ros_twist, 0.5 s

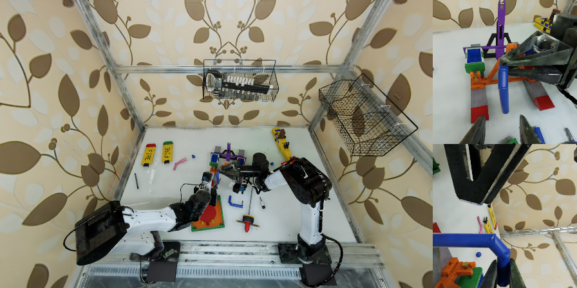R 319 31 139, 7 100 -6, 19 4 98, 11. L 251 69 130, 84 -37 -39, -37 -93 8, 33. Camera -124 31 871, 64 3 -77, 2 -100 -2

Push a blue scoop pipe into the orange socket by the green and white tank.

right_twist: {linear: {x: 0.000, y: 0.000, z: -0.001}, angular: {x: 0.00, y: 0.00, z: 0.00}}
right_gripper: {position: 0.000}
left_twist: {linear: {x: 0.000, y: 0.000, z: 0.000}, angular: {x: 0.00, y: 0.00, z: 0.00}}
left_gripper: {position: 0.032}
